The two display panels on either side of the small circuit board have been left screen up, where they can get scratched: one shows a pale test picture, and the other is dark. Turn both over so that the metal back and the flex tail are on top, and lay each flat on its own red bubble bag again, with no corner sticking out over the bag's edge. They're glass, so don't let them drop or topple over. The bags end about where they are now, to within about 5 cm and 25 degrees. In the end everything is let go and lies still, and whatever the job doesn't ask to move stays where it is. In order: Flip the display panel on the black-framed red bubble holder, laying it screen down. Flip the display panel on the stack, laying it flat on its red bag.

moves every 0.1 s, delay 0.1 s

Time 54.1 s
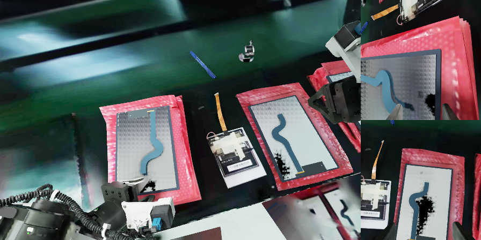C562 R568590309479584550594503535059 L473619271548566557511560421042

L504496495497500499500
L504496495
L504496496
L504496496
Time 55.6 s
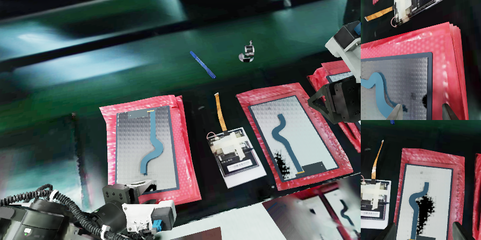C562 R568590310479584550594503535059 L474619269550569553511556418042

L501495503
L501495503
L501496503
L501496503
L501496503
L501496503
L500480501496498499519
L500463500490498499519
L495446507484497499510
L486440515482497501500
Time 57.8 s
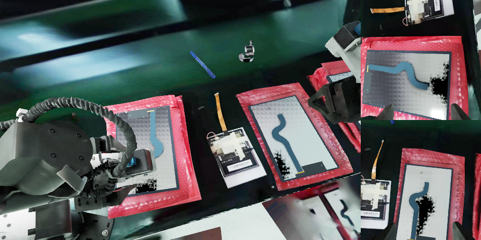C562 R568590310479584550594503535059 L469593275547582532516528405060

L501500502
hold
hold
hold
hold
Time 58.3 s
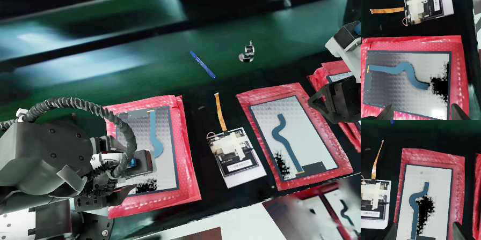C562 R568590310479584550594503535059 L469593275547582532515528405060

hold
hold
hold
hold
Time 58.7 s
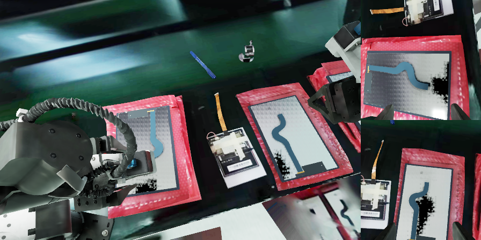C562 R568590310479584550594503535059 L469593275547582532515529405060

hold
hold
hold
hold
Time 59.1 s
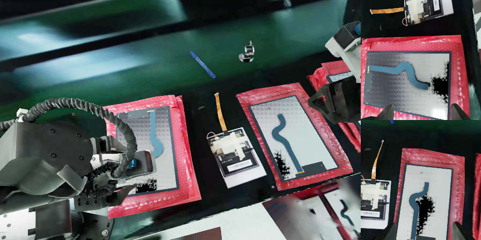C562 R568590310479584550594503535059 L469593275547582532515529405060

done
